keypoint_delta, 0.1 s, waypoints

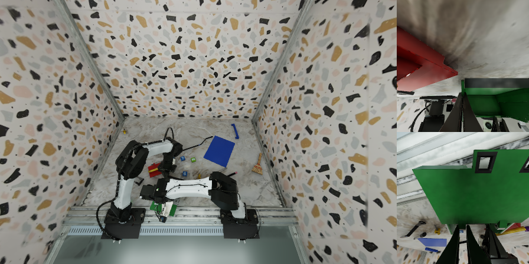R -107 802 218, 7 97 24, -97 0 25, 12. L -168 847 334, -13 87 -48, 97 0 -25, 4. Camera 872, 3 76 64, 100 -4 0

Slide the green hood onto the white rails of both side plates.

R504501515489500504512500498 L499500500497500501506501499
